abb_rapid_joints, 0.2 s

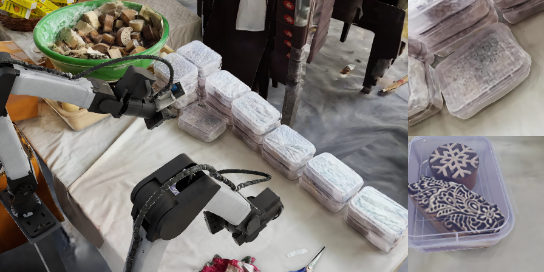R joints -5 111 56 -22 -62 -78, 351 -115 48, 18 87 -46, 98 -19 4, 0. L joints -17 90 57 -5 -13 21, 439 137 157, 80 -1 -59, -31 -86 -41, 26. Camera -118 -596 917, 50 53 -68, 73 -68 0
T_ROB_R: MoveAbsJ [-5.3,111.5,56.3,-22.3,-61.8,-78.2], vmax, fine, tool0;
T_ROB_R: g_MoveTo 0.0;
T_ROB_L: MoveAbsJ [-17.2,89.8,57.3,-4.9,-13.1,20.7], vmax, fine, tool0;
T_ROB_L: g_MoveTo 25.5;

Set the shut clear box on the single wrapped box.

T_ROB_R: MoveAbsJ [-6.7,119.9,62.0,-36.2,-66.5,-94.4], vmax, fine, tool0;
T_ROB_L: g_MoveTo 26.0;
